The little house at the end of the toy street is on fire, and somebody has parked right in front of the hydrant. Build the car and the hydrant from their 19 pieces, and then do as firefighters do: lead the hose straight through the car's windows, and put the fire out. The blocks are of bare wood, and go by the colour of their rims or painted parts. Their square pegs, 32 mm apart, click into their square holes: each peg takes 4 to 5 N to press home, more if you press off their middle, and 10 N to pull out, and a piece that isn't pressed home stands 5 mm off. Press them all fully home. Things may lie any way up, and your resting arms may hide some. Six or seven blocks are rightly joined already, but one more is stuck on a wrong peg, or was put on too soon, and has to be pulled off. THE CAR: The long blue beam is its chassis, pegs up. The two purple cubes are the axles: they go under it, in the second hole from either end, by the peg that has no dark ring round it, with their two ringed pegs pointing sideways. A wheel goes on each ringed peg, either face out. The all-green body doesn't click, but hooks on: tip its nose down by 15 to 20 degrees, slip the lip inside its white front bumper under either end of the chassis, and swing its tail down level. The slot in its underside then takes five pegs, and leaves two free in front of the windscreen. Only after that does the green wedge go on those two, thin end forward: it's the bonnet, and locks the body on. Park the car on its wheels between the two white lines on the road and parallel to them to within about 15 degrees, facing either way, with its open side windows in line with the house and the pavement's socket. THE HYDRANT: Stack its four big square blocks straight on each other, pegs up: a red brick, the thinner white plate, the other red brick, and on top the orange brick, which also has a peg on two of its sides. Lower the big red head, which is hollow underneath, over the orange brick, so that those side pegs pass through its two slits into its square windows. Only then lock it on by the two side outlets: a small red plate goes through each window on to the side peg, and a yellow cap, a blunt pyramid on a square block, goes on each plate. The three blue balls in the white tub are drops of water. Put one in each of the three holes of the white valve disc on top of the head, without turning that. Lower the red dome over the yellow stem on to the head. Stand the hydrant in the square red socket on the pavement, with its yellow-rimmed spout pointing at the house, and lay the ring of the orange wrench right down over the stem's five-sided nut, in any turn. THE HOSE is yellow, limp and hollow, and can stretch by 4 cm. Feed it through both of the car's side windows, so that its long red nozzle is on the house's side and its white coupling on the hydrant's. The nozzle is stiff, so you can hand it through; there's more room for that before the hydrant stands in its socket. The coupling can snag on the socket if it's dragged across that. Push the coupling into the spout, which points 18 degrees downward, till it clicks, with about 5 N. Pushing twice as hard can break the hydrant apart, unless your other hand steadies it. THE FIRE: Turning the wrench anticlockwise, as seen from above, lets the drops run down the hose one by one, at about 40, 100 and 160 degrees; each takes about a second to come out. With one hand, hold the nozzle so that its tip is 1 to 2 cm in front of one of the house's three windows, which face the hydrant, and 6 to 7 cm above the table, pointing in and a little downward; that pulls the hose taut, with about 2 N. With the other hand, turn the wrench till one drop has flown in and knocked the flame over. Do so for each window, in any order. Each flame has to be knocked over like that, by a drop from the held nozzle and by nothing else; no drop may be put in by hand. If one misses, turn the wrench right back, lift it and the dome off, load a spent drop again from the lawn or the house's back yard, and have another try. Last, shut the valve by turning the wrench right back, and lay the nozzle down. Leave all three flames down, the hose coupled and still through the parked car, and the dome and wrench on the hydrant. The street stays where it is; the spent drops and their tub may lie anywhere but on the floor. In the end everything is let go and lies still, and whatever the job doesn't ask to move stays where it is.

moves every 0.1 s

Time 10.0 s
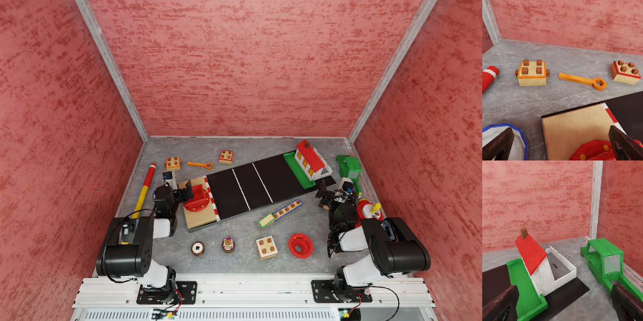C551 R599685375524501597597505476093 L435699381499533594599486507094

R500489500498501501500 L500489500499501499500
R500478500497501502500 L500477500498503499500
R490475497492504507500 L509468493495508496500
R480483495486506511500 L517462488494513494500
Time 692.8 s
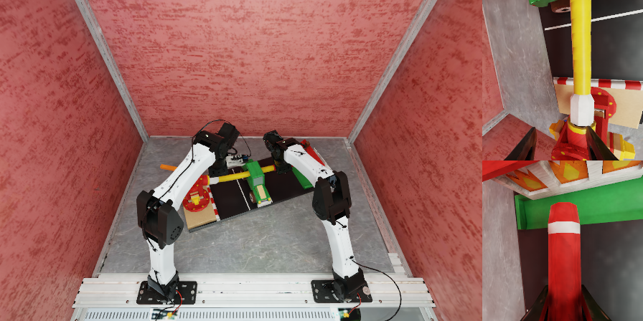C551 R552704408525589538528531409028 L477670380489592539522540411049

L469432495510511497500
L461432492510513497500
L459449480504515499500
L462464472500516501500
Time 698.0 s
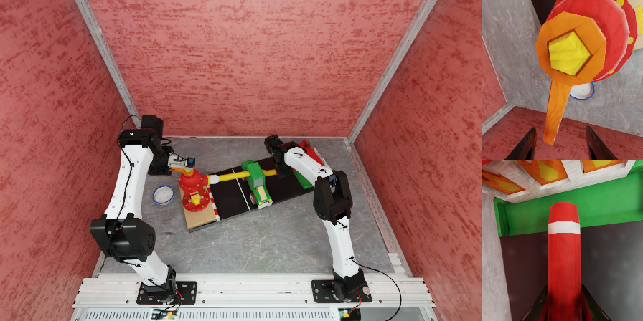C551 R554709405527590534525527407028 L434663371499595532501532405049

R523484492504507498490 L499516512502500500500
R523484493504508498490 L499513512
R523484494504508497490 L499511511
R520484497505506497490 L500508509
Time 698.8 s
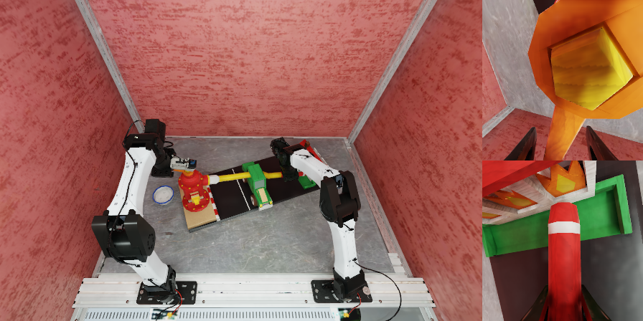C551 R561710400530590531515527405028 L434669375499594534501534406049

R515483499504503496490 L500502502
R510484501503502497490 L500502502
R507484501503501497490 L500502502
R506484501503501498490 L500502502
R504484501503501498490 L500502502
R501485501502500499490 L500502501
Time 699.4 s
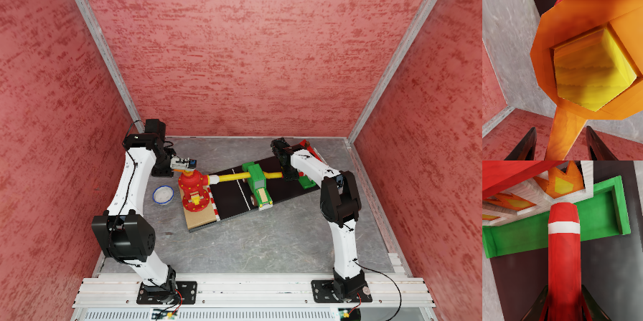C551 R561709400530590531515528405028 L434668375499594534501534406049

R500485501 L500502501
R500485501 L500502501
R501487500
R502488499
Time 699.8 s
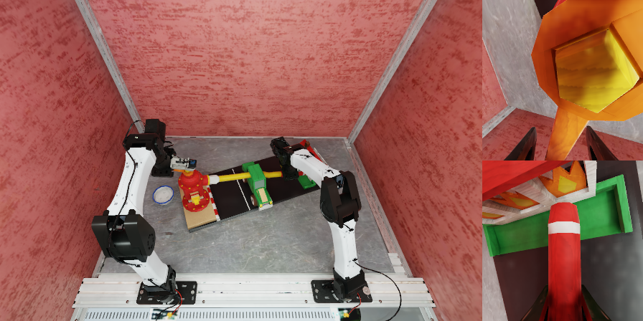C551 R561709401529590532515528405028 L434669375499594534501534406049

R502488499
R502488499
R502488499
R502488499
R502488499
R502488499
R502488499
R502488499
R502489499
R502490500
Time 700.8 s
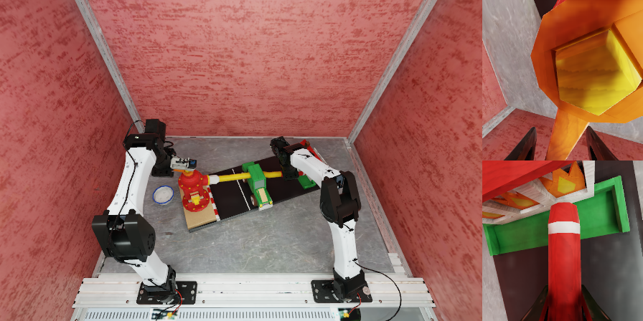C551 R561708400530590531515528405028 L434669375499594534501534406049

R503491500
R503491501
R502491501
R502491501
R502491501
R502491501
R502491502
R502491502
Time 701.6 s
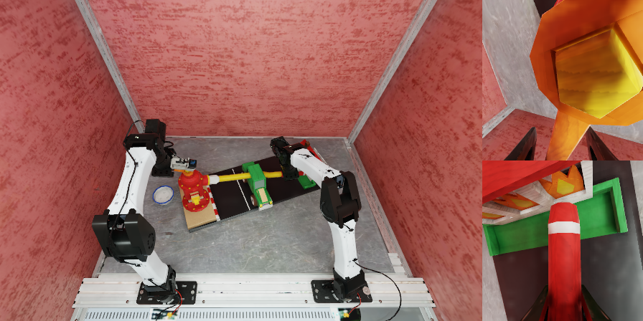C551 R561707400530590531515527405028 L434669375499594534501534406049

R502492502
R502494502
R501495501
R501495502
R501493502
R501490502501500498490
R501492502
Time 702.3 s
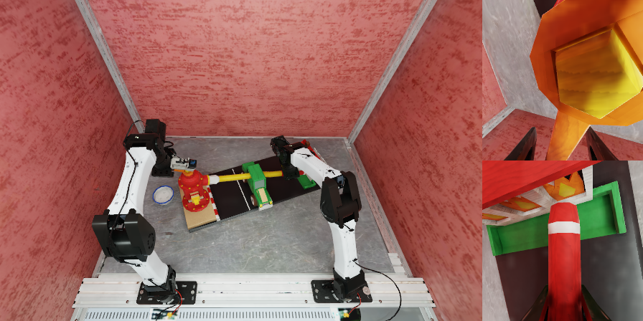C551 R561706400531590531515528405028 L434669375499594534501534406049

R501495502
R501501501
R501502501
R501502501
R501502501
R501502501
R501502501
R501502501
R501502501
